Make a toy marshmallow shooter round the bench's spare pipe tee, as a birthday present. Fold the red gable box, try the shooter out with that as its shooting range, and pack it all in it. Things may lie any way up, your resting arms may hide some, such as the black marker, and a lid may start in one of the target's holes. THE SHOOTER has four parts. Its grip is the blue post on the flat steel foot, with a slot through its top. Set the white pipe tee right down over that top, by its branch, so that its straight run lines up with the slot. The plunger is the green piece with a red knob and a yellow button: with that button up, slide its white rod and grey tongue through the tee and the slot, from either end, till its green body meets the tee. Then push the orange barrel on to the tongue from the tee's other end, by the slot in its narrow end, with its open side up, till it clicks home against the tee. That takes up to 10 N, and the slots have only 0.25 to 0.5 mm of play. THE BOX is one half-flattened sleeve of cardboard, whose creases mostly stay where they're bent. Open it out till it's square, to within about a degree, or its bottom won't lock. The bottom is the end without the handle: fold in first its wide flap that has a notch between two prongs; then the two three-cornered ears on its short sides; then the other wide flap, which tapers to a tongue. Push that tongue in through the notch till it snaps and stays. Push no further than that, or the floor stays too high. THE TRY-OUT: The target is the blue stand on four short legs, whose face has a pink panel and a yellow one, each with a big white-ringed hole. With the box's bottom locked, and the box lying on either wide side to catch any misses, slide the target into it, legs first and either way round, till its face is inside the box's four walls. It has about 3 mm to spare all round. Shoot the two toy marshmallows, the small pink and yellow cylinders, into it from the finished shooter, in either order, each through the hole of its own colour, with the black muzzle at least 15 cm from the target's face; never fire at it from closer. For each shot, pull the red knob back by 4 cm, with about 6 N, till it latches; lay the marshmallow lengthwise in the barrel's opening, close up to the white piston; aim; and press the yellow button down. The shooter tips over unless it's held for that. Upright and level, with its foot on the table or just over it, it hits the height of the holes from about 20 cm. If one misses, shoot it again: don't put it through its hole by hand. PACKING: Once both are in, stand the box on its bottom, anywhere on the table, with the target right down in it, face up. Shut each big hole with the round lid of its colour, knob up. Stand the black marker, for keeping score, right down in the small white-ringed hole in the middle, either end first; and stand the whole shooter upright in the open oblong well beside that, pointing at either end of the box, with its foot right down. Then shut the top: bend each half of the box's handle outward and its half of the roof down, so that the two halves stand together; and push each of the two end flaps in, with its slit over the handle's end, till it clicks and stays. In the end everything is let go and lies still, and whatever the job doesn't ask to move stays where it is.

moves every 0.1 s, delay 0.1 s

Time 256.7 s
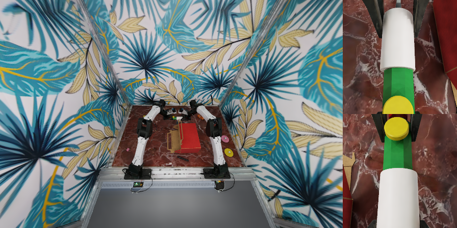C551 R527703396430571498501504600046 L508701395571570499500498400026

R501500497 L498500503
R501501496 L496500505
R501501496 L496500505
R508491496 L496500505
R515481496 L497499504
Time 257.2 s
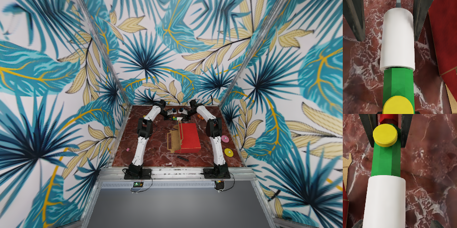C551 R527703397429571498501503600058 L508701394572570497499497400026

R521470494 L498500503
R525464490 L498500503
R534467489497504499500 L498500503
R539468488497508499500 L498500503
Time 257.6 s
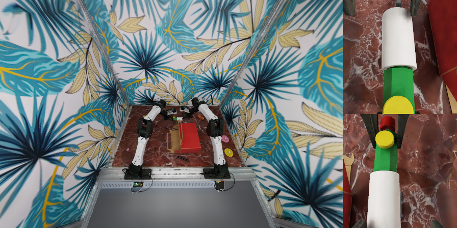C551 R532696398430571500502501600058 L508701394572570497499497400026

R534472488498509500500 L498500503
R535483495498511500500 L498500503
R537497503497513500500 L498500503
R541507509497515499500 L498500502
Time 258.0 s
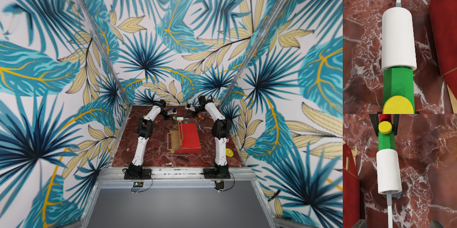C551 R544689397430571507511501599058 L508701395572569498499498400026

R542512511497516499500 L498500502
R545510513499517499500 L498500502
R544507514500517499500 L498500502
R543506513501516499500 L498500502
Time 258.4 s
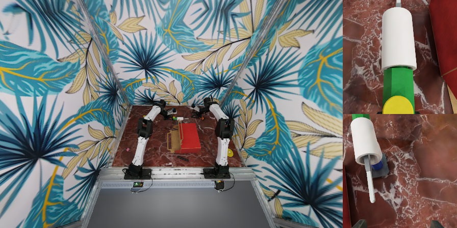C551 R556694401431571516526504596058 L508701395572569498499498400026

R543507512501516498500 L498500502
R544509510501516498500 L498500502
R532505507501512498500 L498500502
R533505506501513498500 L498500502
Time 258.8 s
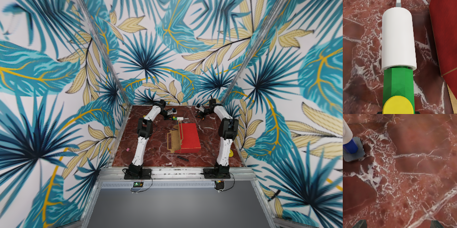C551 R569698405435571527540503591058 L508701395572569498499498400026

R537506505501514499500 L498500501
R540508503500515499500
R534505503500513499500
R532503503501512498500
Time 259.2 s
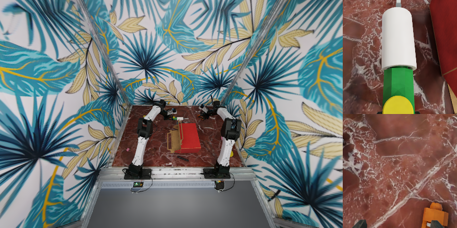C551 R579702407438571535551502586058 L508701395572570498499498400026

R526501501501510498500
R522501499500509499500
R521501498500508499500
R518500498500508499500
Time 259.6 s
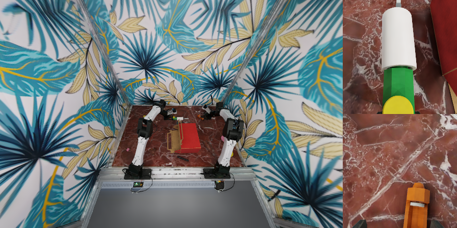C551 R587704409442570541558501581058 L508701395572570498499498400026

R517500497500507498500
R515498497500506498500
R514498497500506498500
R514499496499506499500
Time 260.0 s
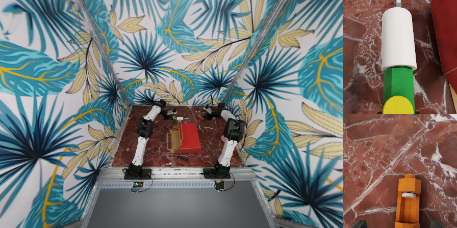C551 R590705409444570544562500578058 L508701395572570499499499400026

R514499496499506499500
R512498496499505499500
R509498496499504499500
R506498496499503499500
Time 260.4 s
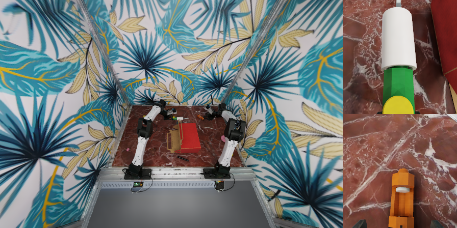C551 R593706409445570546565500576058 L508701395572570499499499400026

R505497495498503499500
R504498495498502499500
R504498494498502499500
R504498494498502499500
R504498495498502499500
R504498494498502499500
R505498495498502499500
R505498494498502499500
R504498494498502499500
R504498495498502499500
R504498494498502499500
R497508502498503499500
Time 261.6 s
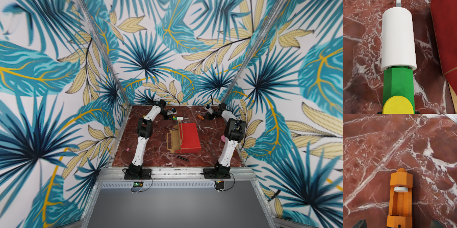C551 R593706409445569547565500576058 L508701395572570498499498400026

R491519509498504499500
R487528515498504499500
R482536515497503499500
R486538512495503499500
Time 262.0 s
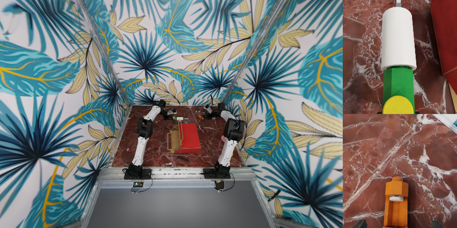C551 R591707413446568549566498575058 L508701395572570498499498400026

R491533511496504499500
R496524511498504499500
R497518512499503499500
R497516511499503499500
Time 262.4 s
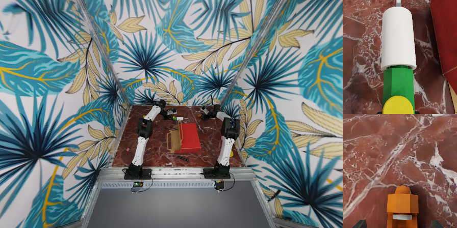C551 R586715416446570548566500575058 L508701395571570498499498400026

R496516509498502499500
R498514505498502499500
R499515504498502499500
R499515504497503499500
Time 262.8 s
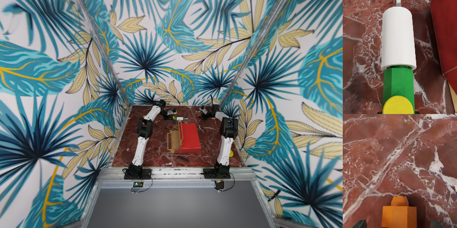C551 R584717418446569548566499575058 L508701395571570498499498400026

R498517505497503498500
R497518505497502498500
R498516504497502499500
R500513502498502499500
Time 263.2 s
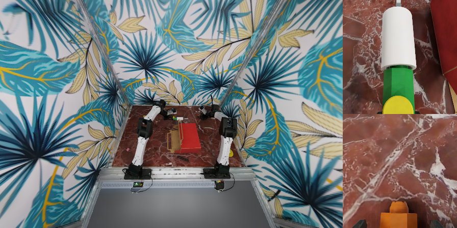C551 R583719419447569548567499575058 L508701395571570498499498400026

R502511501498502499500
R502511501498502499500
R502511500497502499500
R502511499497502499500
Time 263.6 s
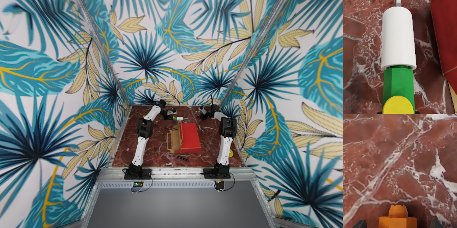C551 R583719420447569549567499574058 L508701395571570498499498400026

R502511499497502499500
R502511499497502499500
R502511499497502499500
R502511499497502499500
R502511499497502499500
R501509499
R500504500
hold
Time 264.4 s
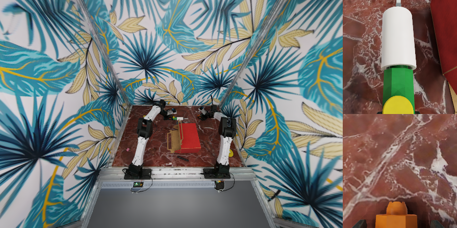C551 R584721419448571548568500573058 L508701395571570498499498400026

R500501500500500500460
R500501500500500500460
R499501500500500500462
R500500500500500500469
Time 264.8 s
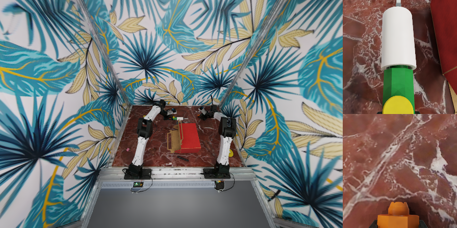C551 R584721419448571548568500573033 L508701395571570498499498400026

R499501500500500500468
R500501500500500500468
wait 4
R498489499500498500490
R497477497
R488473488500489500490
R480469480500482500490
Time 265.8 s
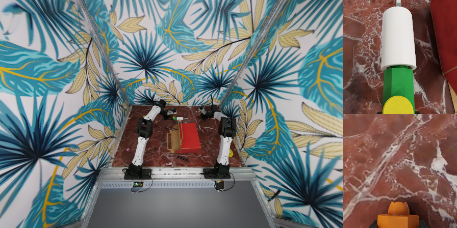C551 R584721419448571547568501573033 L508701395571570498499498400026

R472466473501475500490
R467462468502471501490
R465461465502470502490
R466460463502469503490
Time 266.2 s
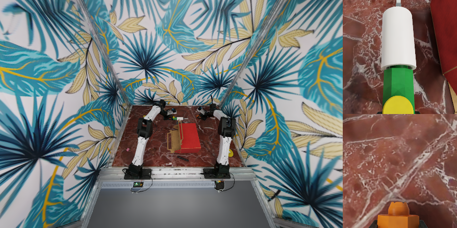C551 R577717413442574534552502585033 L508701395571570498499498400026

R467460462502469503490
R467461461502469504490
R469466460500471504490
R472472461499474504490
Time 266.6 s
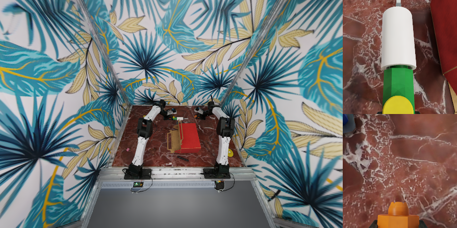C551 R569709406435574519527499596033 L508701395571570498499498400026

R476478464497478505490
R478486469496483505490
R481490475495488505490
R482494479495491504490
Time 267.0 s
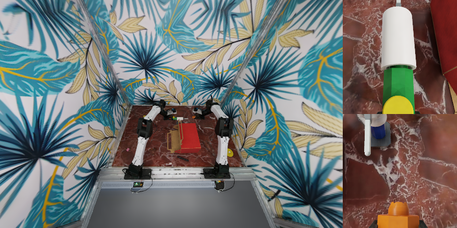C551 R563703400433573508508497600033 L508701395571570498499498400026

R484493483496493504490
R485493487497495504490
R486493490497496505490
R486493491497497505490
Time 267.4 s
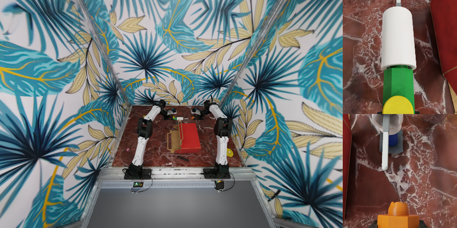C551 R559703397432574503502498600033 L508701395571570498499498400026

R487493492497498505490
R489494492497499504490
R492494492497499504490
R494494493497499504490
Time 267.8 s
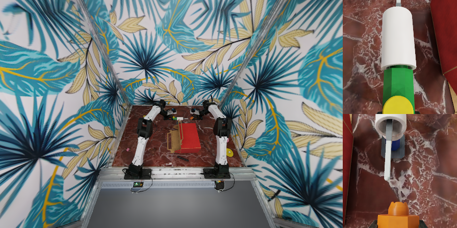C551 R556703397432573502500497600033 L508701395571570498499498400026

R495494492496500504490
R495494492496500504490
R495494492496500504490
R495494492497500504490
R495494492497499504490
R496494492497499504490
R496495492497499504490
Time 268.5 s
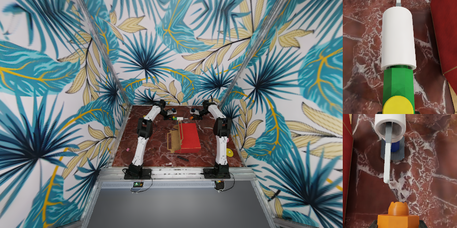C551 R556703397432573502501498600033 L508701395571570498499498400026

R496495492497499504490
R497495492497499503490
R497495492497499503490
R497495492497499503490
R497495492497499503490
R497495492497499503490
R497495493497499503490
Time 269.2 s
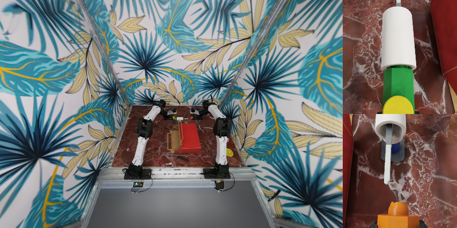C551 R556703397431573502501498600033 L508701395571570498499498400026

R497496494497499503490
R498496496
R499497498
R499497499
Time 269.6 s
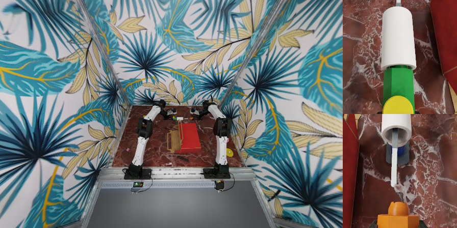C551 R555702396430571500500501600033 L508701395571570498499498400026

R499498499
R499498500
R500498500
R500498500
R499498500
R500498500
R500498500
R500498500
R500498500
R497498499501500501490
R495499498
R493500498
R491499496
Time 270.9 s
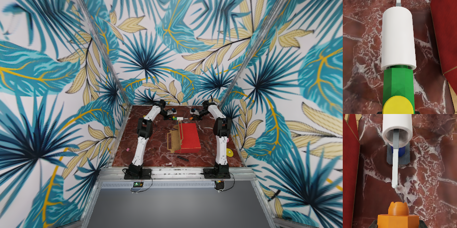C551 R555703395430571499500501600033 L508701395571570498499498400026

R493495498
R496492499
R499490501503502501490
R500489500503502501490
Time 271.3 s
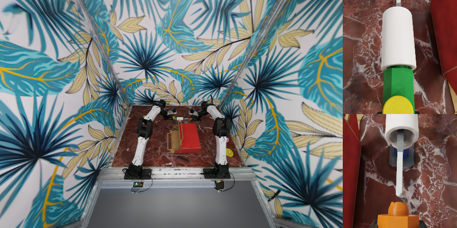C551 R553705394430571498499502600033 L508701395571570498499498400026

R500489500503502501490
R500485501503501500490
R500484501504501500490
R500483501503501500490
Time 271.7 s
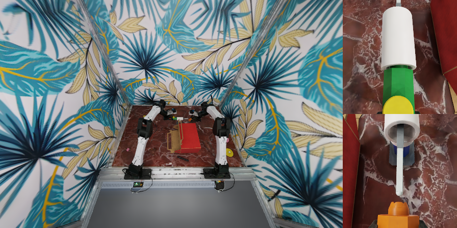C551 R553706394430571498500503600033 L508701395571570498499498400026

R500483501503501500490
R500483501503501500490
R500483501503501500490
R500483501503501500490
R500484501503501500490
R500489500
R500496500
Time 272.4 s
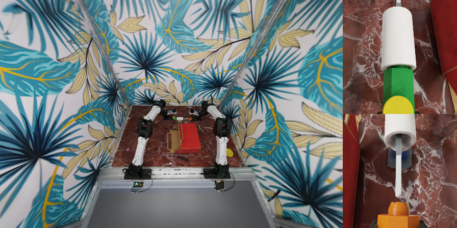C551 R553703395429571500501500600033 L508701395571570498499498400026

hold
R500503499
R500503499
R500503499
R500503499
R500504499
R500503499
R500503499
R500503499
R500503499
R500503499
R500503499
R500503499
R500503499
R500503499
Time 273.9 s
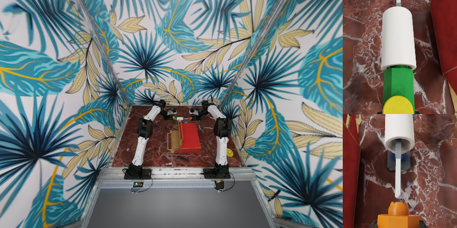C551 R553701395429571501501500600033 L508701395571570498499498400026

R500502500
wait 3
R497501501
R495501501
R492501501
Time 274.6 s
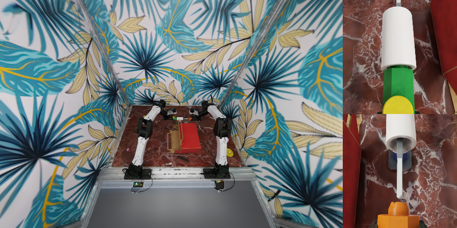C551 R553702394429571501501500600033 L508701395571570498499498400026

R492501501
R492500501
R493501501
R496501501
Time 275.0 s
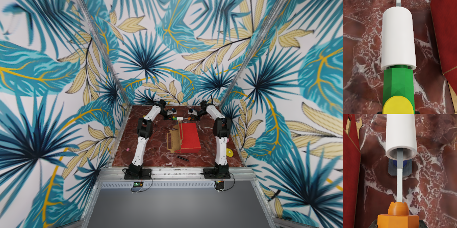C551 R550702394429571500501500600033 L508701395571570498499498400026

hold
hold
hold
R497500501
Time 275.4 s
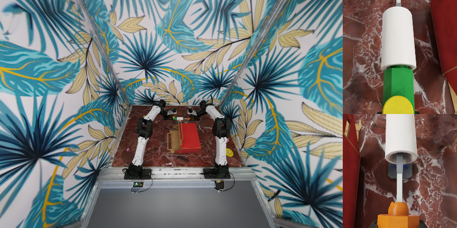C551 R549702394429571500501501600033 L508701395571570498499498400026

R493500501
R489500501
R488500501
R489500501
